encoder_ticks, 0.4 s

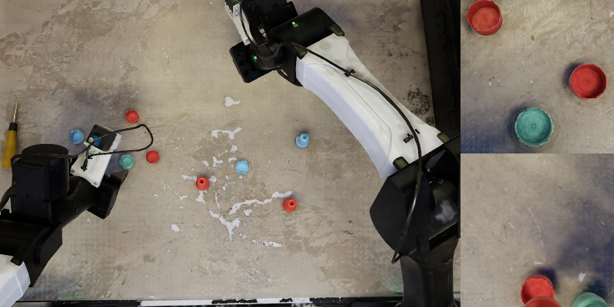R joints 28 134 117 -49 -1 0, 483 -40 72, 34 19 -92, 47 -88 0, 16. L joints -11 70 28 -13 11 15, 278 219 52, 51 -29 -81, -49 -87 0, 43. Camera 155 11 752, 21 -1 -98, -2 -100 1
2369,3568,3378,1487,2042,2046,16,1924,2844,2367,1899,2168,2217,43

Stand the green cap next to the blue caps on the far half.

2372,3579,3374,1508,2042,2050,1,1918,2909,2364,1971,2165,2214,44
